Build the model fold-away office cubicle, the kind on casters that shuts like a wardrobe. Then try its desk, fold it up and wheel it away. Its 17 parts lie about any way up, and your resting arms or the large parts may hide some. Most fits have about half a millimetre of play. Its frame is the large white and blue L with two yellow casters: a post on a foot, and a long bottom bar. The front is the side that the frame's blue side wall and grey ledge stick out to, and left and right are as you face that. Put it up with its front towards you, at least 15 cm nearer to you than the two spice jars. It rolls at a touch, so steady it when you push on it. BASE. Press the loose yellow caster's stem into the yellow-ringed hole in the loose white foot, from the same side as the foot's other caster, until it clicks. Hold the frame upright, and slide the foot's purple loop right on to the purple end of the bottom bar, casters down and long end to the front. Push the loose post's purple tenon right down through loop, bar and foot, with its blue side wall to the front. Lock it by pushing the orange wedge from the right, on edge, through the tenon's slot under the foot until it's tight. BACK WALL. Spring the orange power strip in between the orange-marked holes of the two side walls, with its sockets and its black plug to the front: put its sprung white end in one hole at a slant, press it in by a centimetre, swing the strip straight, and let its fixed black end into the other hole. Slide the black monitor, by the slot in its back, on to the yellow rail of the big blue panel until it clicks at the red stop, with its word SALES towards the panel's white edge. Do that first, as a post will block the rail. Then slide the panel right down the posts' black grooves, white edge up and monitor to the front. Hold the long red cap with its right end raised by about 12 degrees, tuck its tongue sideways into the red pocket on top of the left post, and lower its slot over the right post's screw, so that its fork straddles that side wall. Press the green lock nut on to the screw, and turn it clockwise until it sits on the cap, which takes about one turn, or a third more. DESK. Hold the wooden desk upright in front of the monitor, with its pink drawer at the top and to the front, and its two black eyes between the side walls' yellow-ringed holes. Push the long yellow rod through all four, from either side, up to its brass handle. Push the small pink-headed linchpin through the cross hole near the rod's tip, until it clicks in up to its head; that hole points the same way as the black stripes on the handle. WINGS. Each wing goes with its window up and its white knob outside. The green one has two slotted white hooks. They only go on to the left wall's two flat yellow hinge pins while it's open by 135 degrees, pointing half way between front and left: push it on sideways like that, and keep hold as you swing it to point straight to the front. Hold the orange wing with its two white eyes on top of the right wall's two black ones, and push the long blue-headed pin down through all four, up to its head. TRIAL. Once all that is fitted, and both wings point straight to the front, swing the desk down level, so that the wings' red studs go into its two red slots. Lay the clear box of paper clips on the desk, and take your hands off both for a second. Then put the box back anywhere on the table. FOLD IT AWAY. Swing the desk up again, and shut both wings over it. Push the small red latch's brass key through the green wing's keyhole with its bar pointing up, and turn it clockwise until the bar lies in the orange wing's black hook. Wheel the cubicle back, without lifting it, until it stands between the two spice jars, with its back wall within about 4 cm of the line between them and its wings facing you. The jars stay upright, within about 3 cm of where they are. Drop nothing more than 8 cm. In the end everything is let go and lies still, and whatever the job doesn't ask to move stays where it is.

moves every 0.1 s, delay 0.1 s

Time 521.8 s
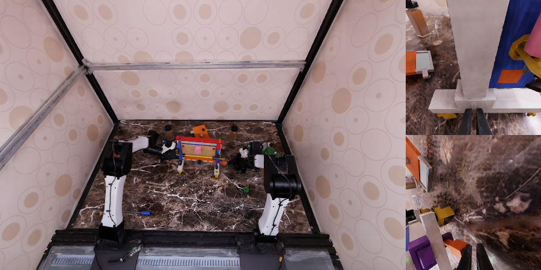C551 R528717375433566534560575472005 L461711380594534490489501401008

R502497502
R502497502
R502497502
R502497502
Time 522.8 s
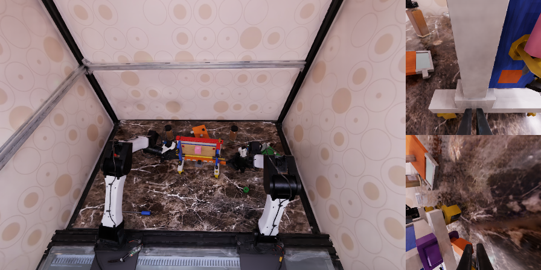C551 R528716375432565535559576472005 L461711380594534490489501401008

R496499499500499501500 L503500498
R493497498500498502500 L505499497500501499500
R490496498500497504500 L508497496500502498500
R487494497501496505500 L511495495500503497500
R484493496501495506500 L514494493500504496500
R481491495501493507500 L517493492500504495500
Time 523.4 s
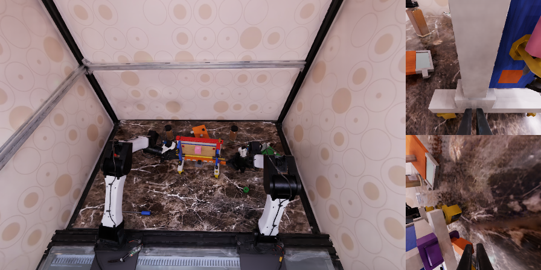C551 R528716375432565535558576472005 L461711380594534490489500401008

R478490494501493507500 L519491491500505494500
R476488493501492508500 L521490490500505494500
R475488493502491509500 L522490489500506493500
R474487492502491509500 L523489488500506493500
R474487493502491509500 L523489488500506493500
R474487493502491509500 L523489488500506493500
R474487493502491509500 L522489489500506493500
R474487493502491509500 L522489488500506493500
R482490495501493507500 L517492491500504495500
R488493497501495505500 L513494494500503496500
R492495498501496503500 L510496495500502497500
R495496499501498502500 L507497496501502498500
R496497499 L506498497
R499498499500499501500 L505498498501501499500
R502498500 L503499498
R504499500500500500500 L502499499
R506501500 L501500500501500500500
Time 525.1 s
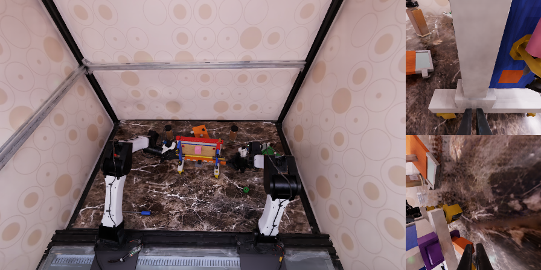C551 R528716375431564534557577472004 L461711380594534490489500401008

R508502500500500498500 L500501500
R507503500
R507504500500501497500
R506504500499501497500
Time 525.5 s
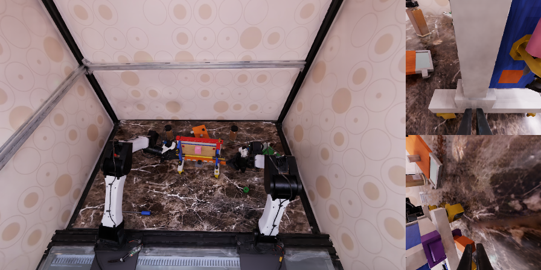C551 R529715375430562535556578473004 L461711380594534490489500401008

R506504500499501496500
R506505500499501496500
R506505500499501496500
R506505500499501496500
R505505500499501497500
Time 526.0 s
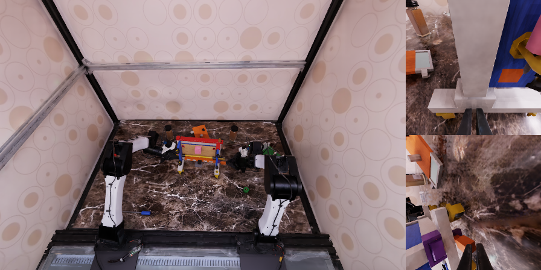C551 R529715375430563535557578473004 L461711380594534490489500401008

R504504500
R502502501
hold
hold
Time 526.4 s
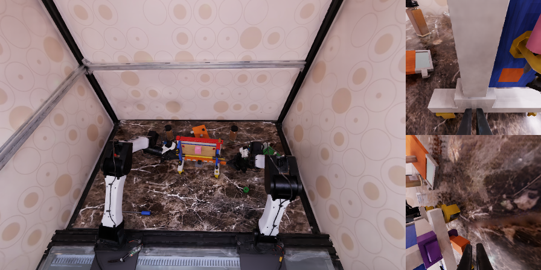C551 R530716375432565535558576472004 L461711380594534490489501401008

R503499501
R506499501
R508498500
R509498500
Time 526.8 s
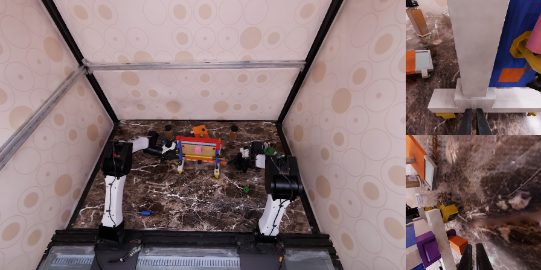C551 R532716375433565535559576472004 L461711380594534490489501401008

R507497499
R505497499
R502497499
R499497499
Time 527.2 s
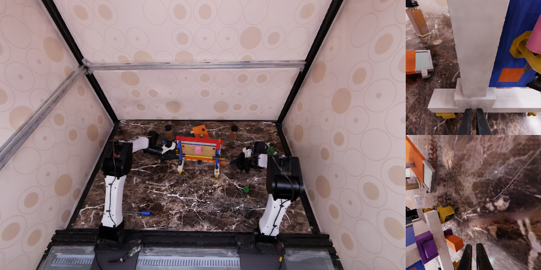C551 R535716375434566536559575471004 L461711380594534490489501401008

R497497499
R497496500
R497496500
R497497500
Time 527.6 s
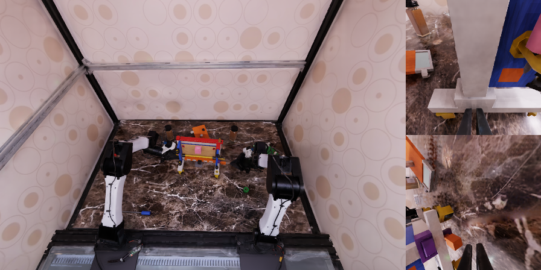C551 R535716375433566535559575472004 L461711380594534490489501401008

R498498500
R498499500
hold
hold
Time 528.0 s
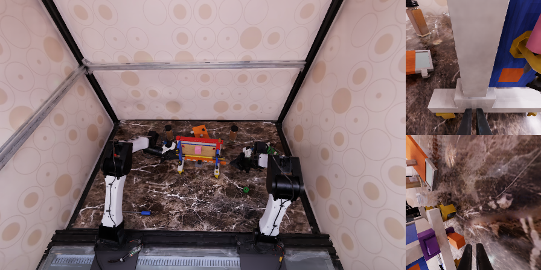C551 R534716375432565535558576472004 L461711380594534490489501401008

hold
hold
R506496500 L493499501
R511493499 L487499502
R515491493503495496500 L476496499500498501500
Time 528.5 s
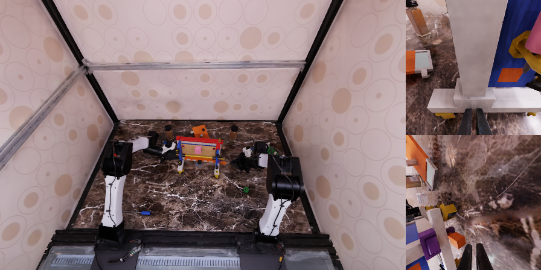C551 R535715375432564535558577472004 L461711380593534489489500401008

R516490485506490493500 L467494498500495501500
R512491480508485492500 L462488490499489502500
R509493479509484491500 L462479482499486503500
R507496480508484491500 L468472483501485504500
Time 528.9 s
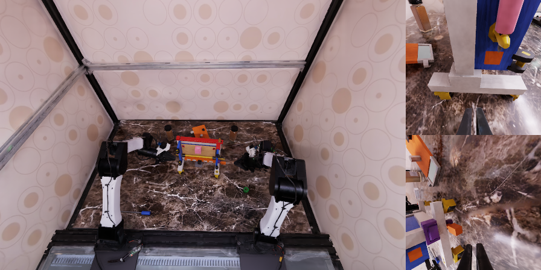C551 R540712372433566533565574484004 L452709374594534495496496400008

R506497479508484491500 L470470489504484504500
R507497479508485491500 L469475490503482505500
R508498479508485491500 L468480488500481505500
R509499478507485490500 L468480488500480505500
